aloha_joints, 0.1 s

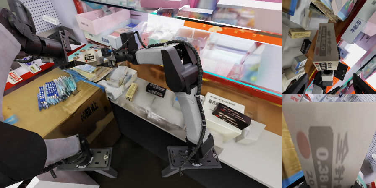R joints 34 128 101 7 -62 -62, 393 210 299, -12 98 -15, 69 19 69, 42. L joints 21 68 77 -56 39 -85, 309 235 386, 72 -40 -57, 67 18 71, 75. Camera -104 5 624, 65 -2 -76, -2 -100 1
[0.359, 1.178, 1.338, -0.984, 0.672, -1.489, 0.80, 0.592, 2.230, 1.769, 0.127, -1.078, -1.075, 0.45]

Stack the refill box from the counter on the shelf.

[0.357, 1.178, 1.340, -1.017, 0.681, -1.489, 0.81, 0.591, 2.223, 1.768, 0.121, -1.073, -1.071, 0.31]
